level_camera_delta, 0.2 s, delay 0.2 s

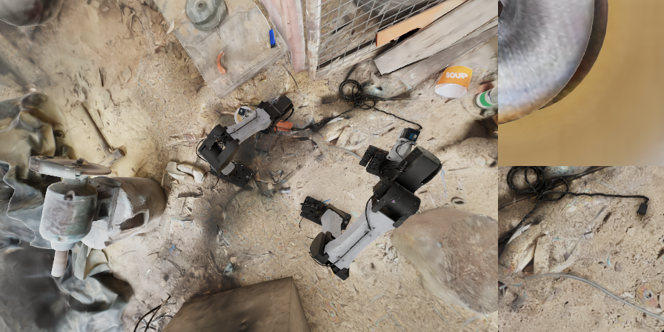R 246 803 14, 15 89 42, 93 2 -37, 95. L -178 1094 174, -33 94 11, 35 1 94, 55. Camera 1118, -21 98 -2, 98 21 0

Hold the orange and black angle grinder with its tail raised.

L502499505502528500459
